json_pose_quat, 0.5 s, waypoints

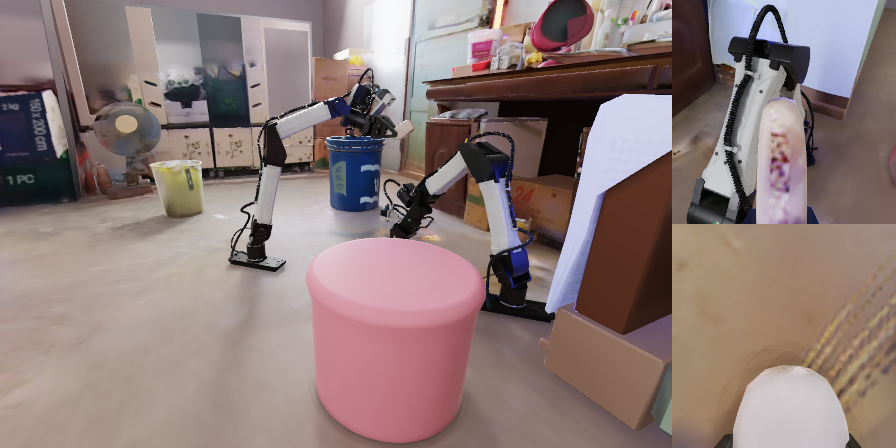R 266 -34 40, 15 46 -87, 95 -30 0, 48. L 170 -30 443, -33 -91 -27, -94 34 1, 18. Camera -900 -239 512, 88 34 -32, 36 -93 0
{"right": {"position": [0.266, -0.034, 0.040], "rotation": [0.147, -0.780, -0.574, -0.203], "gripper": 0.048}, "left": {"position": [0.170, -0.030, 0.443], "rotation": [0.497, 0.461, -0.649, 0.346], "gripper": 0.018}}

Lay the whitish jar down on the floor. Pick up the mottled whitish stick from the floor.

{"right": {"position": [0.256, -0.051, 0.019], "rotation": [0.128, -0.792, -0.575, -0.162], "gripper": 0.094}, "left": {"rotation": [0.497, 0.460, -0.649, 0.347], "gripper": 0.000}}
